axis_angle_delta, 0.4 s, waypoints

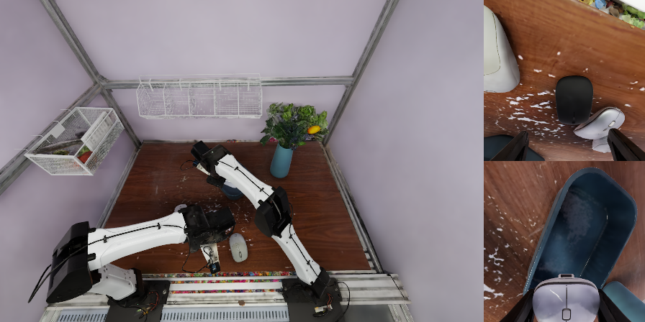R 406 24 135, 39 -6 -92, 84 -39 38, 55. L 158 65 89, 17 4 -98, -33 94 -2, 79. Camera -46 -59 798, 63 0 -78, -1 -100 0

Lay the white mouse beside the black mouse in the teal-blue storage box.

right position: 3.2 0.4 -1.5; rotation: -0.44 -0.21 0.87 22.6; gripper: 3.6
left position: -0.5 0.5 -1.7; rotation: 0.17 0.70 0.70 3.4; gripper: 8.0
